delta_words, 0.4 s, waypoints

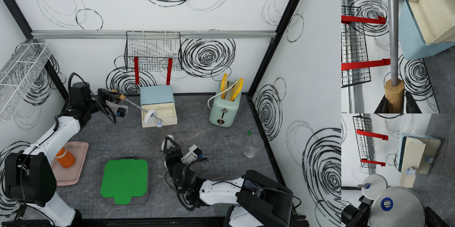R 0 712 414, -28 6 96, 10 99 -3, 74. L -225 628 612, 57 35 74, -21 94 -28, 22. Camera 895, 1 77 63, 100 -1 0

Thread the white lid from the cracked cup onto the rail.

R left 6 up 20 away 3 tipaway 2 cw 3 tipleft 7 close 13 L right 0 tipaway 0 close 22
